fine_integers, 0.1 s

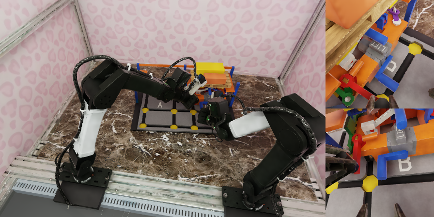R 339 -132 69, 80 27 -54, 11 -95 -30, 30. L 391 -87 94, 49 -60 -64, -77 -63 0, 17. Camera -278 -32 746, 67 10 -74, 15 -99 0
33927,-13237,6884,-25055,542,-12851,3011,39123,-8711,9448,23064,-10920,10895,1656

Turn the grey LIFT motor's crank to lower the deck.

35736,-13208,8178,-23874,1305,-14250,3102,39120,-8696,9450,23061,-10924,10894,1204
